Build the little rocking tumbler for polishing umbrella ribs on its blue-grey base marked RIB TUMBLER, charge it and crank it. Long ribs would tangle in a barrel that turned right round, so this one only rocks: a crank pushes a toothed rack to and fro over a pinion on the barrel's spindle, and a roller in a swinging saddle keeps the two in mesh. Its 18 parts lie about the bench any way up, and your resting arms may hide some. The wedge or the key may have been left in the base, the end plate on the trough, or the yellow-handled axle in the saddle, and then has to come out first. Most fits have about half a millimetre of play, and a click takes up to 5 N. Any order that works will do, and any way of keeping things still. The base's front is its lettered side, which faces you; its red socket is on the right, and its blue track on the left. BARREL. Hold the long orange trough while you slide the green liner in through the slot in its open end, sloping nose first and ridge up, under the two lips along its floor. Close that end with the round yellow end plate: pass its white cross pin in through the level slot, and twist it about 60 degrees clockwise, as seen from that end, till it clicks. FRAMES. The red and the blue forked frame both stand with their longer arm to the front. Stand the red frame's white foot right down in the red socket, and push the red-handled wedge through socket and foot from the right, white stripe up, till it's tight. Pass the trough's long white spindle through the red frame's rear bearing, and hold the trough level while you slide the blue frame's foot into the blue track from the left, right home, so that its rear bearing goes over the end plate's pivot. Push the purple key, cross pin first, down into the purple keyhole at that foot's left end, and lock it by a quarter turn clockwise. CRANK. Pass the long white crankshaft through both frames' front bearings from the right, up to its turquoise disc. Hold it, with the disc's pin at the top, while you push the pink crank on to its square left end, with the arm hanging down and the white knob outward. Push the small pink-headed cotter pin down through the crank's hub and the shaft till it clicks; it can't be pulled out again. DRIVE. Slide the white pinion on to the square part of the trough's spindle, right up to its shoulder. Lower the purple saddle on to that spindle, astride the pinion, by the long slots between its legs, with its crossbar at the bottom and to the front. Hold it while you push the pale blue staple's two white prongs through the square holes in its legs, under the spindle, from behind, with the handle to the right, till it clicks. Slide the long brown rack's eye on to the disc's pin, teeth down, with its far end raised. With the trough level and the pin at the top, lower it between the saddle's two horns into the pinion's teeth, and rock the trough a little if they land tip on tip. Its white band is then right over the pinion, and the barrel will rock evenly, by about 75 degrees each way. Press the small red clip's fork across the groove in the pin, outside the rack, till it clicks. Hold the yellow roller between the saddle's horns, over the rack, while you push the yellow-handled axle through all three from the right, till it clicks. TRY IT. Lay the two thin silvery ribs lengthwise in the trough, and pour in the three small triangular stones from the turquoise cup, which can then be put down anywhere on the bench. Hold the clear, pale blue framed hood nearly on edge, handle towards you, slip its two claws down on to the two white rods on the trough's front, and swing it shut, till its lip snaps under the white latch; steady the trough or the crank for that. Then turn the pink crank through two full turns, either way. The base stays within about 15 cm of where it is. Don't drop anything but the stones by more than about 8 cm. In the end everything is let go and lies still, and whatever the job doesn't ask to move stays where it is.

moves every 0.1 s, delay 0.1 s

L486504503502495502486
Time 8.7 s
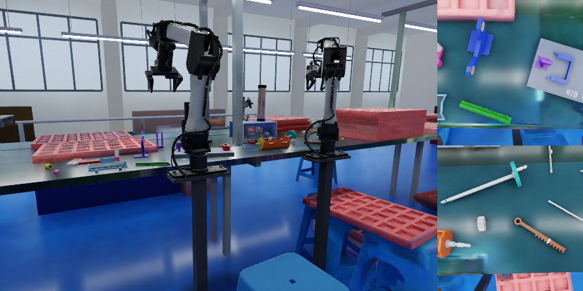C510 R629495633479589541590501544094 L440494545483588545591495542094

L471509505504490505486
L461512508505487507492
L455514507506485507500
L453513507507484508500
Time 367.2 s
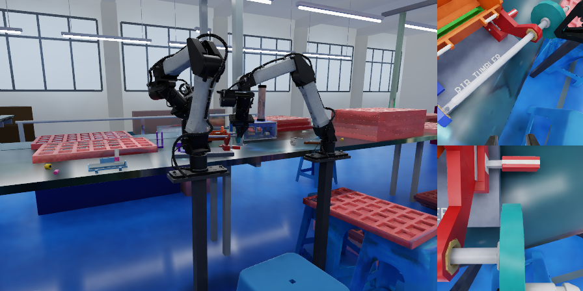C510 R522548556492594534598501519010 L475524542561565545574473438019

R491499499
R491499499
R491499499
R491499500
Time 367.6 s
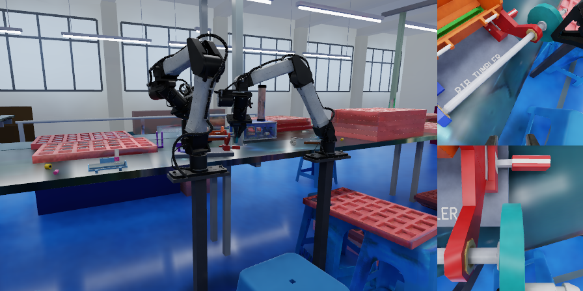C510 R519549556492594533598501519010 L475524542561565545574473438019

R491499500
R491499500
R489499499501499502490
R489499499501499503490
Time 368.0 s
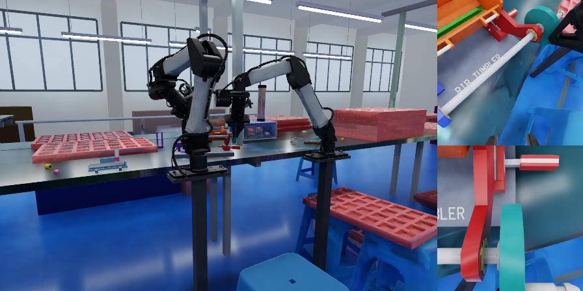C510 R517548556493594533598501518010 L475524542561565545574473438019

R488498499501499504490
R486498499501499505490
R484497498500498507490
R482496498500498508490
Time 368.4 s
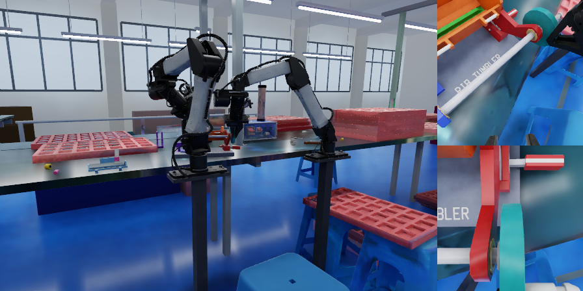C510 R516548555493594533598501518010 L475524542561565545574473438019

R481496498500498508490
R482496498500498508490
R482496498500498508490
R483496498500498508490
R483496498500498508490
R483496498500498508490
R483496498500498508490
R483496498500498508490
R483496498500498508490
R484496498500498508490
R484496498500498507490
R485497498500499507490
R486497498500499507490
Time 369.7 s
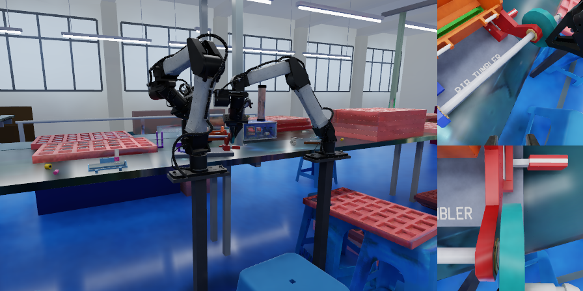C510 R516548555492594533598502519010 L475524542561565545574473438019

R486497498500499507491
R489497499500499505491 L486505502499496503520
R493498499500500504491 L472510505499492506520
R496499499500500503491 L461514507498490508511
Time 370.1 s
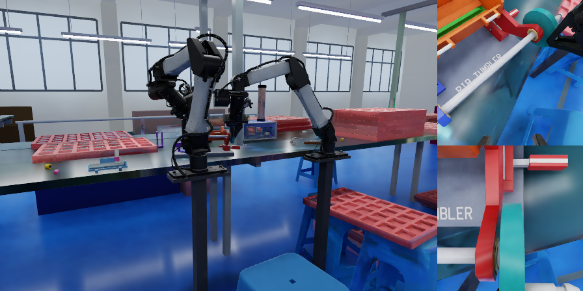C510 R516548555492594533598502519010 L473525542560565547576472441039

R498499499500500502491 L454516509498489510500
R500500500500500501491 L450516509498488511500
R502500500500500500491 L447514510498487512500
R501500500 L446514508498487512500
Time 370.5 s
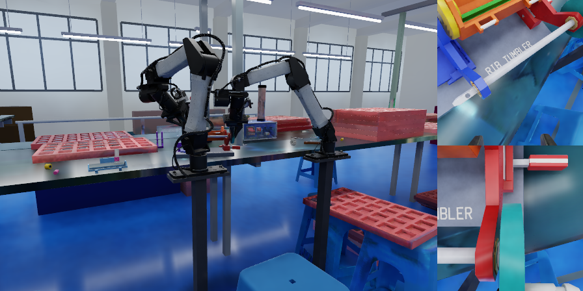C510 R516548555492594533598502519010 L461530543550570551584474453039

L445514507498487512500
R500500501 L445514505498487512500
L445514504498487512500
L444513503498486512500
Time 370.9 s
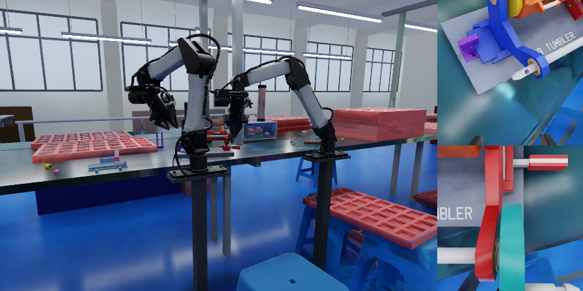C510 R516548555492594533598502519010 L447534543539574555591478466039

L444513502497486512500
L443513501497486512500
L442512500497485512500
L442512498497485512500
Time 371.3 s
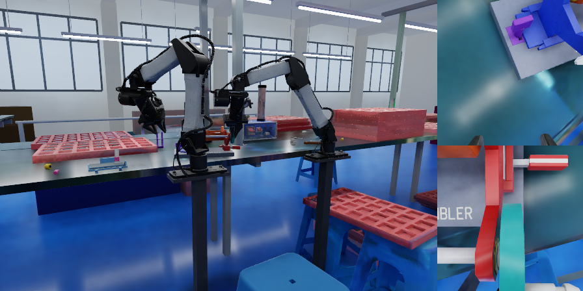C510 R516548555492594533598502519010 L433539542526578556596482480039

L441512497497485512500
L440512497497485512500
L440511496497485512500
L440511495498484512500
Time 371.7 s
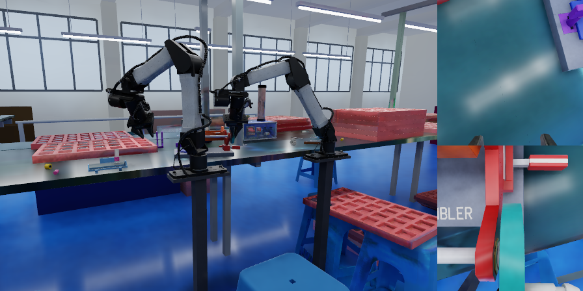C510 R516548555492594533598502519010 L420543540515582556599486495039

L439510493498484512500
L441510492498484512500
L440510491497484512500
L443509491497484512500
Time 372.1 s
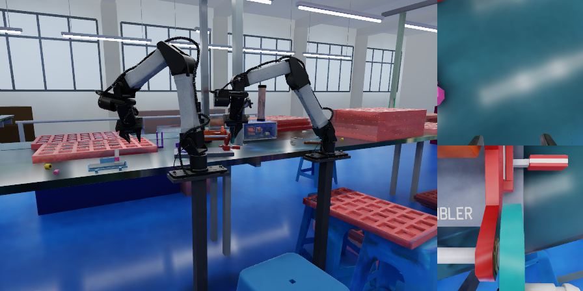C510 R516548555492594533598502519010 L407548536503583555599490510039

L446507492497485512500
L455504494498489511500
L461505498499491510500
L465507501499493509500
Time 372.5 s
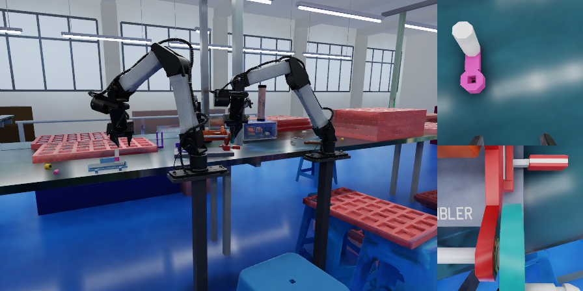C510 R516548555492594533598502519010 L398551534493585553598495521039

L468508503499494508500
L470507503499495508500
L474502503500496509500
L478501504500497508500
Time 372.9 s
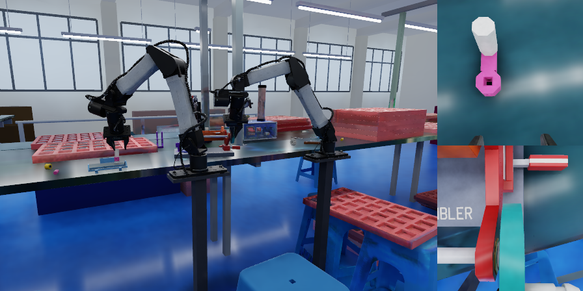C510 R516548555492594533598502519010 L394554534491585552597495524039

L481502505500498507500
L484506505499499506500
L486507506499499506500
L486507506499499506500
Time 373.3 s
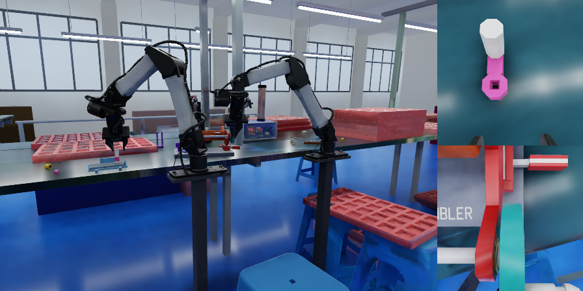C510 R516548555492594533598502519010 L393555534490585552597495525039

L487505506499499506500
L488505505499500505500
L490504505499500505500
L490503505499500505500
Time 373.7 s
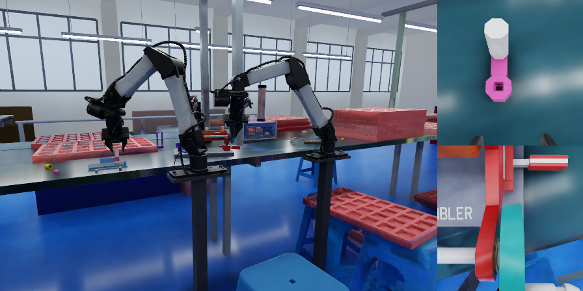C510 R516548555492594533598502519010 L392556535490585552597496526039

L490502505499500506500
L489502505499500506500
L491502504499500505500
L494502502
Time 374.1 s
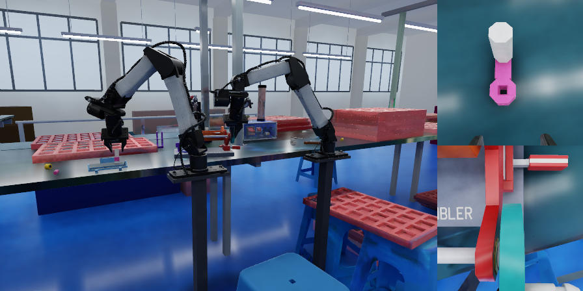C510 R516548555492594533598502519010 L391556536487585552597499525039

L496501501
hold
hold
hold
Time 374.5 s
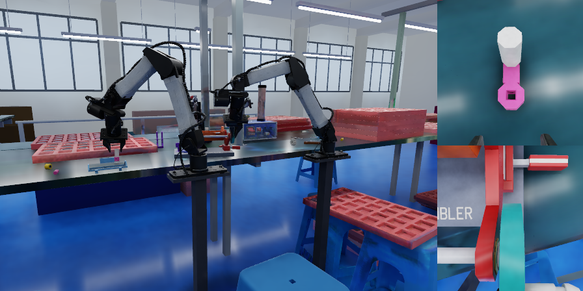C510 R516548555492594533598502519010 L389556536485585551597501526039

hold
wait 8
L499505504502500499512
L497509508504500498512
L495513511504500498507
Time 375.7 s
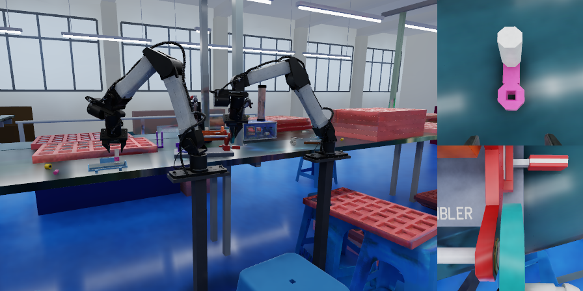C510 R516548555492594533598502519010 L389558536486585551596500526050

L493512514505501499500
L493509515505501501500
L492506515505501502500
L492503513505501503500
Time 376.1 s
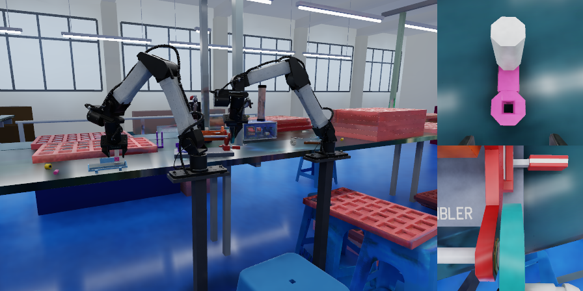C510 R516548555492594533598502519010 L389564538488585551596498526051

L493502511504500502500
L495502510504500502500
L496502510504501501500
L497501508503501501500
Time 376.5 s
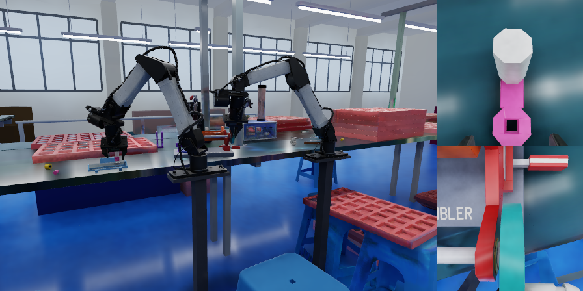C510 R516548555492594533598502519010 L388566540487585552596498526051

L498502507503501500500
L498501507503501501500
L498499507503501501500
L499498506503501501500
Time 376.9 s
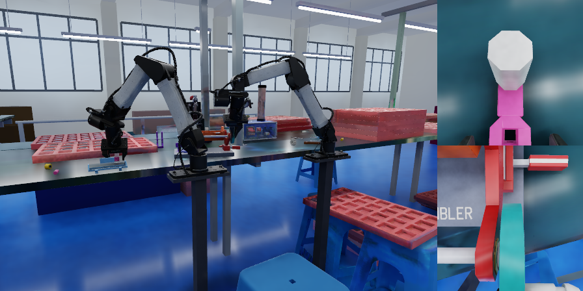C510 R516548555492594533598502519010 L388568541488585552596498526051

L499497505503501500500
L499498504503501500500
L499498504
L499497504503501500500
L499497504
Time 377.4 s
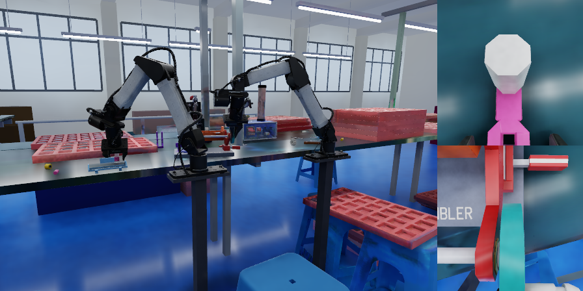C510 R516548555492594533598502519010 L388568541488584552597497526051

L498497503
L498497502
L498498501
L498498500
